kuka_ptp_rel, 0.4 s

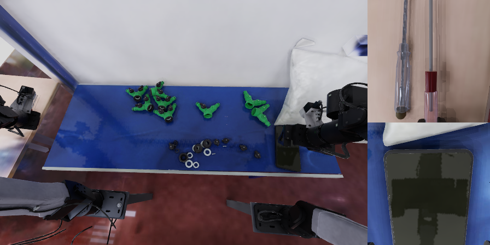R joints -13 77 46 -49 0 -3, 236 -357 50, 15 -2 -99, -17 -99 0, 91. L joints 46 96 51 -1 -10 50, 266 643 64, 33 61 -72, 11 -78 -61, 11. Camera 58 -4 548, 42 6 -90, 7 -100 -4

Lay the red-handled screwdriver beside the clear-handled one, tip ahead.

R: PTP_REL {A1 -0.07, A2 -0.17, A3 -2.76, A4 3.06, A5 -0.22, A6 -0.15}
R: GRIP(92.0)
L: PTP_REL {A1 0.47, A2 0.17, A3 1.02, A4 -1.05, A5 0.04, A6 0.60}
L: GRIP(22.0)
